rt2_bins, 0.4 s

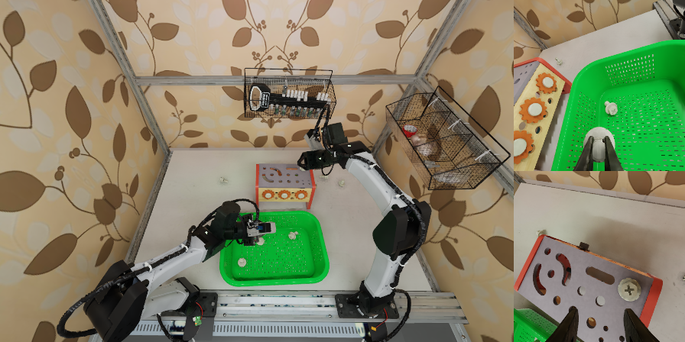R 459 -118 228, 48 44 -76, 38 -88 -28, 43. L 211 25 157, 24 -88 -42, -93 -8 -37, 11. Camera -112 57 875, 63 2 -77, 1 -100 -1

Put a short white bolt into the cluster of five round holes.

0 113 136 136 161 163 137 137 146 121 145 107 77 118 255
